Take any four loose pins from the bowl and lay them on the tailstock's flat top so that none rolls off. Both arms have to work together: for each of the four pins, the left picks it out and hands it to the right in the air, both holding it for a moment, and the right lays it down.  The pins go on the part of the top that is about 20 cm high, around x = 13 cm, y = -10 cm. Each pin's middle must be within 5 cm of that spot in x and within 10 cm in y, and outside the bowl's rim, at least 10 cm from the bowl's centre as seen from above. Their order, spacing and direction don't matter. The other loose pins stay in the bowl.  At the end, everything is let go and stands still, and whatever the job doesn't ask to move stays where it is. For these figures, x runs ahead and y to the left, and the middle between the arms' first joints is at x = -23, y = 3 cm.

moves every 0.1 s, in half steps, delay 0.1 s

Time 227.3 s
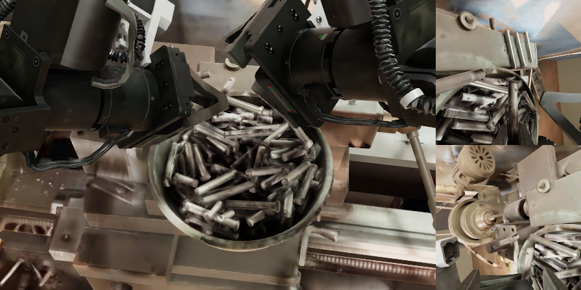C556 R500599336444561556560576477055 L495608330573556539565426485010

R483506514 L506438501513500480490
R484502512 L506438501513500480490
R486500513 L505436503513500480490
R487500511 L505438503513500480490
R487500511 L506438501513500480490
R487500511 L506438501513500480490
R488500509 L506436501513500480490
R488500509 L505438503513500480490
R488500509 L505438503513500480490
R488500509 L506438501513500480490
R488500509 L506438501513500480490
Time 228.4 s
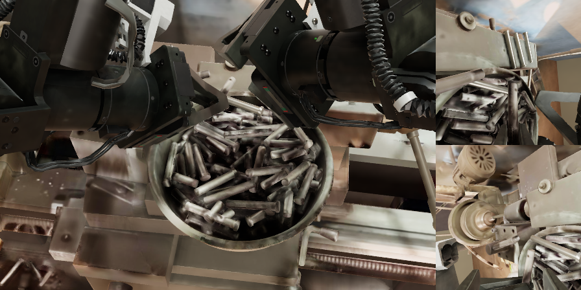C556 R499600336444560557560577477055 L495608330573556539565426485010

R489500508 L506438501513500480490
R492498507 L505438503513500480490
R495498504 L505438503513500480490
R498496504 L506444501512500482490
R499496502 L505452503510500485490
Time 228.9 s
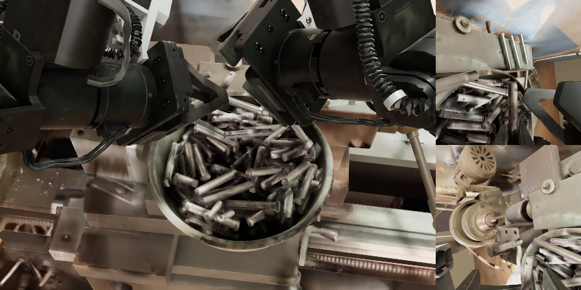C556 R498600337444560557559577477055 L495605330574554540563424484010

L505458503509500487490
L504458502509500487490
L504458502509500487490
L504458502509500487490
L504458502508500486490
L504458500509500487490
L504462500508500489490
L504470502507500490490
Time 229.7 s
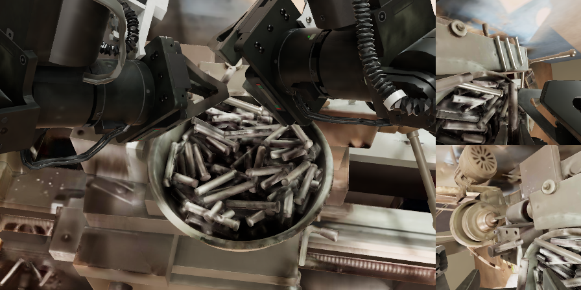C556 R498600337444560557559577477055 L495603330575552541562423483010

L504472502506500489490
L504472502505500491490
L504474502505500491490
L504474502505500491490
R495504502 L501488503502500496490
R492508502 L499502502499500502490
R487514502 L499502502
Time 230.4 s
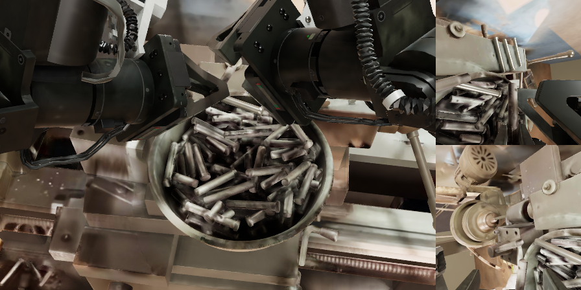C556 R497600338443559557559578477055 L495603330575551541562423483010

R487522500
R489522499498500499460
R496518500498500499460
R500512500499502497464
R496500498502500501483 L501502498
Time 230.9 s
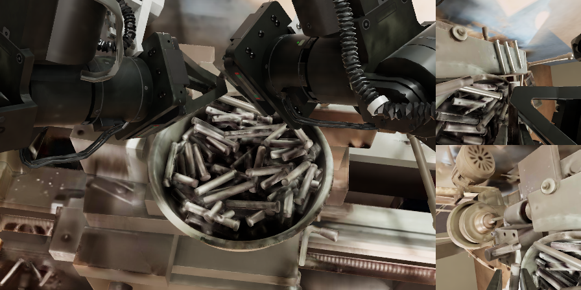C556 R496603338445561557559577475009 L495603331575551543562423484010

R495496497504498502491 L502504496
R495496497504496500492 L502502496
R495496497504494500492 L503504495
R495496497504494500492 L503502495
R495494497504494500492 L503502495
R495496497504494500492 L503502495
R495496497504494500492 L503502495
R495496497504494500492 L503502495
R495496497504494500492 L502502496
R495496497504494500492 L502502496
R495496497505494498492 L503502495
R496496498505496498492 L503502495
R496496498505496498492 L502502496
R496496498505496498492 L502502496
R495496497505494498492 L503502495
R495496497505494498492 L503502495497504501514
R496496498505496498492 L503502495497502501514
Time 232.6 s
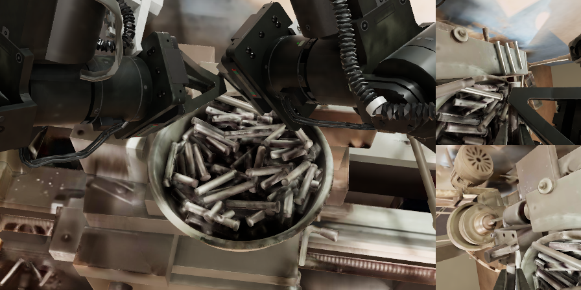C556 R496603338445560557558577474008 L495603331574551543562423484011

R497498496 L502500496498502499511
R500504496 L503496499
R503506495 L504494502
R504506493 L504494500
R506508494 L503494499
